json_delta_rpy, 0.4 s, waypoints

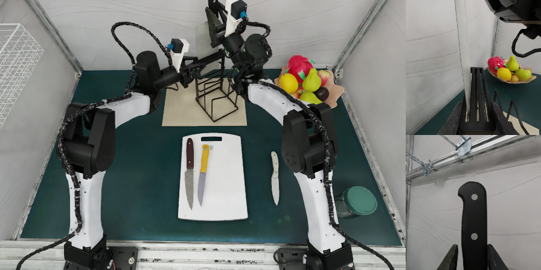R 620 -23 358, 73 50 47, 55 -84 5, 33. L 578 23 204, 53 -85 0, -85 -53 0, 32. Camera 5 -10 712, 50 3 -87, 1 -100 -3

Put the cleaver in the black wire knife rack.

{"right": {"position": {"x": 3.7, "y": -10.2, "z": -78.7}, "rotation": {"roll": 1.3, "pitch": 0.2, "yaw": -0.4}, "grip": 0.00}, "left": {"position": {"x": 0.1, "y": -0.4, "z": -1.0}, "rotation": {"roll": 0.1, "pitch": 0.1, "yaw": 0.0}, "grip": 0.00}}
